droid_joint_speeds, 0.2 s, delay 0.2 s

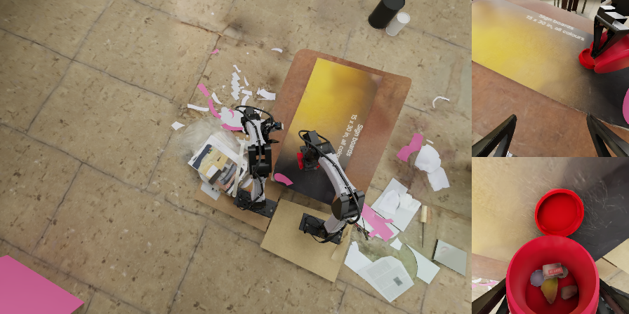R joints 36 114 96 -72 3 97, 310 33 80, 2 -2 -100, -87 -49 -1, 84. L joints 26 122 88 -67 60 101, 395 220 82, 29 -81 -51, -94 -35 2, 91. Camera -25 300 1239, 19 7 -98, 35 -94 0

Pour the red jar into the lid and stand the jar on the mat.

[0.00, 0.01, 0.03, -0.03, -0.01, 0.02, 0.29, 0.00, 0.01, 0.01, -0.01, 0.00, 0.00, 0.00]
